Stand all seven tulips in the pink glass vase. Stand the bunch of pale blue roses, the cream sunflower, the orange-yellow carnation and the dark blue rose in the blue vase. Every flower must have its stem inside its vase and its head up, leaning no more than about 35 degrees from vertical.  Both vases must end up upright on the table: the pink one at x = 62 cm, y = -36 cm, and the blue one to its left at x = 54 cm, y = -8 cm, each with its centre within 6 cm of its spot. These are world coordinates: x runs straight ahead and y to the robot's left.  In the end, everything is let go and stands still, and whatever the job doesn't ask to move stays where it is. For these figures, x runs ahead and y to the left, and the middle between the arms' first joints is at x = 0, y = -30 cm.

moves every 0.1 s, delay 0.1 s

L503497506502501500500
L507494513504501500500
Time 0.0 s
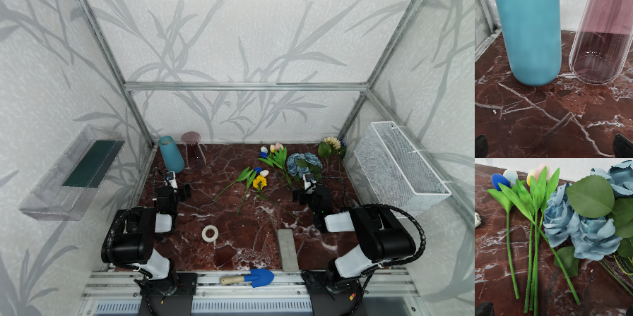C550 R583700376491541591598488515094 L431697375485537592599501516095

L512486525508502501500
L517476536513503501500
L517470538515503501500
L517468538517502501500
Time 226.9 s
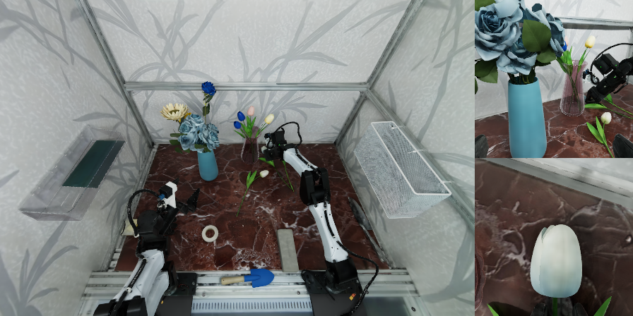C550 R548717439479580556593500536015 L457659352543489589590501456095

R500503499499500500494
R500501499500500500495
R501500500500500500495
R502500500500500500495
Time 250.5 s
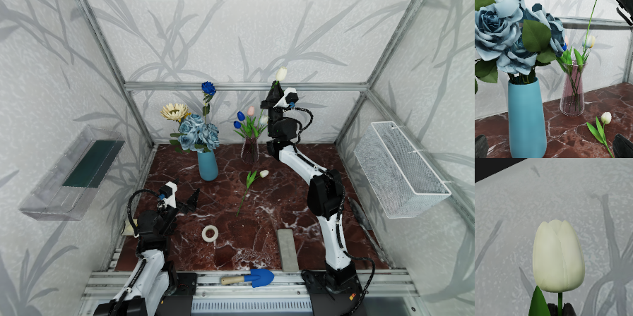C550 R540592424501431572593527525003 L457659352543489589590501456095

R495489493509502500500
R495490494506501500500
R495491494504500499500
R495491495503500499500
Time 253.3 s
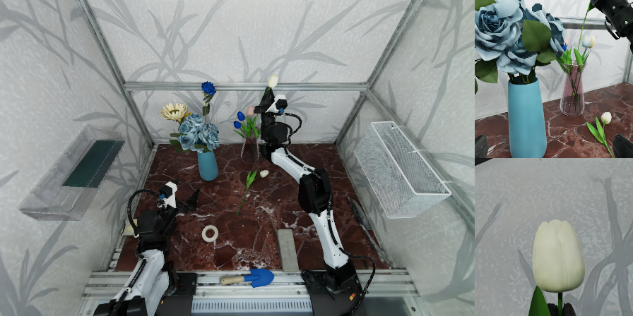C550 R534603429501433574594525522003 L457659352543489589590501456095

R490557521487504496500
R490556519488505496500
R491557515489505496500
R491556511490505497500
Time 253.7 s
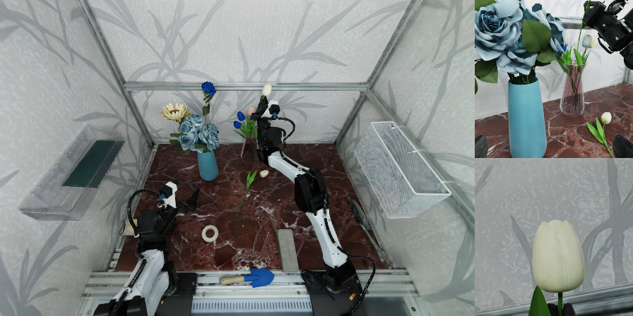C550 R531617435500441581596523517003 L457659352543489589590501456095

R492553507491504497500
R493547502494504499500
R495540498496503500500
R497532495498503501500
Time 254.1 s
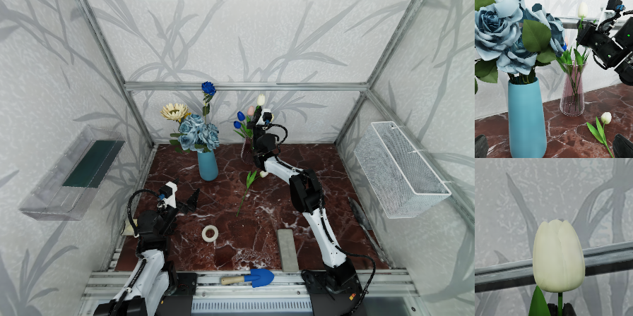C550 R527631438499449586597520513003 L457659352543489589590501456095

R498526494499503501500
R500521494500503502500
R501517495501503502500
R502517495
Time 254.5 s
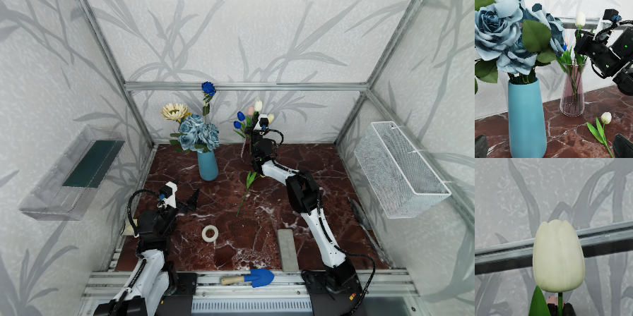C550 R525638437500451587597519511003 L457659352543489589590501456095

R502517496500502501500
R502517495
R501516495
R500517495
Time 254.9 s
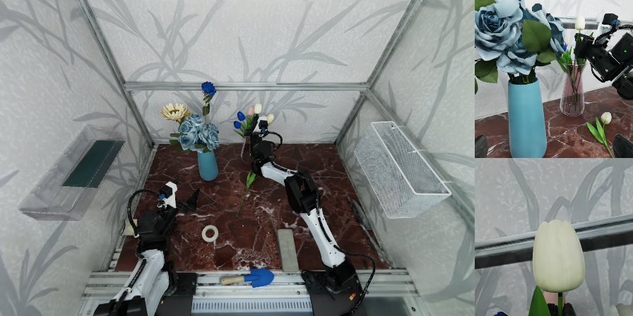C550 R525641436500451587598519511003 L457659352543489589590501456095

R500515496500502502522
R501513496499502501522
R502511497499502501513
R503508497
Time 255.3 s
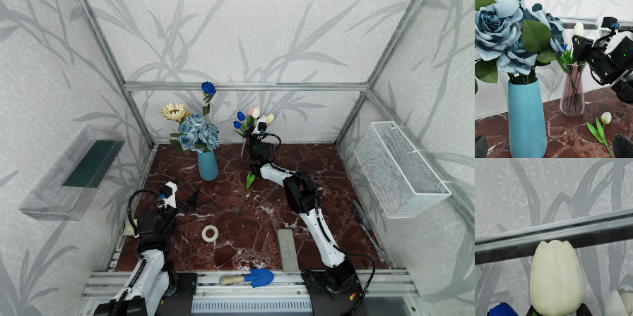C550 R524643436500451587598519511023 L457659352543489589590501456095

R504506497
R503506497
R503505497
R502502497
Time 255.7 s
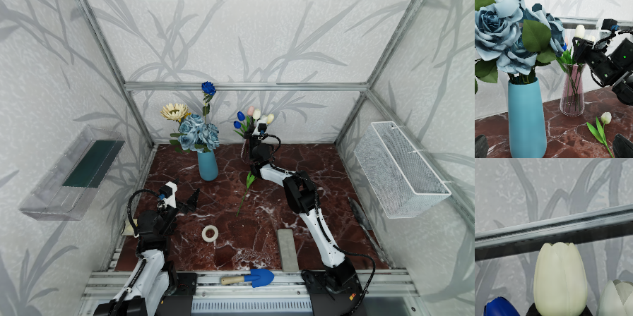C550 R525644436501452588598519509023 L457659352543489589590501456095

R501501498
hold
hold
hold
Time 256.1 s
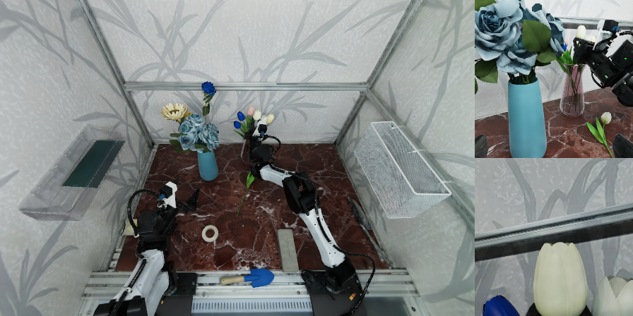C550 R525645435502451587598520509024 L457659352543489589590501456095

R499499495
R499499489
R499496476
R500483464
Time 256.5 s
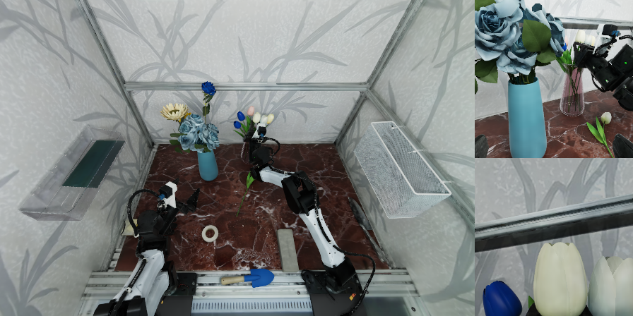C550 R525649434501453588598519508024 L457659352543489589590501456095

R501481462498501504500
R504473462498502508500
R508476470493504511500
R511485478489505513500
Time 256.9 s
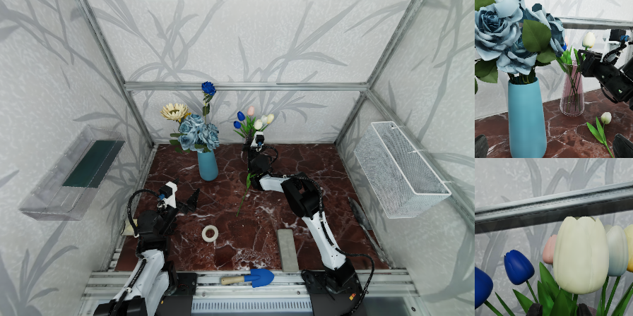C550 R523653423501461592598518507024 L457659352543489589590501456095

R512498485483506514500
R511510489479506514500
R510516491477506514500
R509518490476507513500
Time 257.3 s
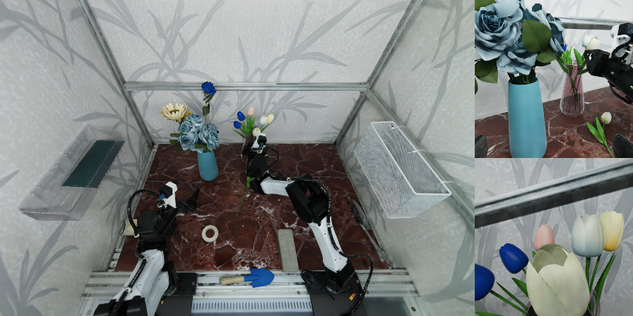C550 R524656418509477597596528498024 L457659352543489589590501456095

R509520490475507513500
R508522489475507513500
R509524487475507512500
R509524487475507512500
